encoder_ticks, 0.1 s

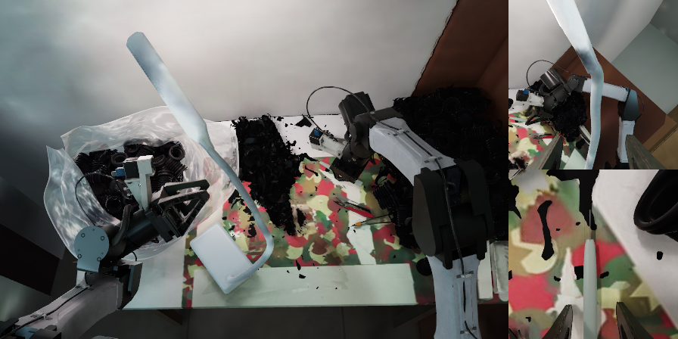R joints 16 133 104 -52 -7 -41, 457 -159 14, 12 15 -98, 84 -54 2, 42. L joints -8 73 18 78 52 -65, 274 135 280, 44 -86 24, -70 -16 70, 59. Camera -24 1 889, 49 6 -87, 2 -100 -6
2229,3557,3230,1455,1973,1581,42,1952,2883,2256,2940,2641,1313,59

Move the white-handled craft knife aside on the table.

2233,3569,3228,1458,1963,1581,41,1951,2883,2256,2942,2639,1311,58
